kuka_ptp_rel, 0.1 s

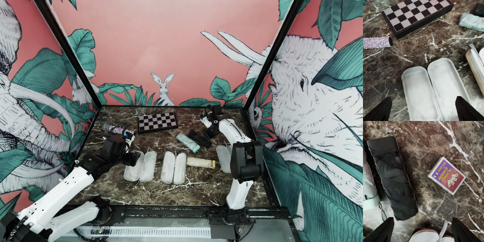R joints 9 106 83 -46 2 -29, 428 -250 107, 36 2 -93, 55 -81 20, 75. L joints -31 55 43 -37 -6 -5, 259 191 165, 63 -22 -75, -34 -94 -1, 83. Camera -119 -60 889, 63 -1 -77, 1 -100 1

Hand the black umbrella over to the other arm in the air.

R: PTP_REL {A1 0.52, A2 3.28, A3 4.95, A4 -4.45, A5 -0.22, A6 -1.61}
R: GRIP(71.4)
L: PTP_REL {A1 0.14, A2 0.03, A3 -0.02, A4 0.02, A5 0.10, A6 0.08}
L: GRIP(83.3)
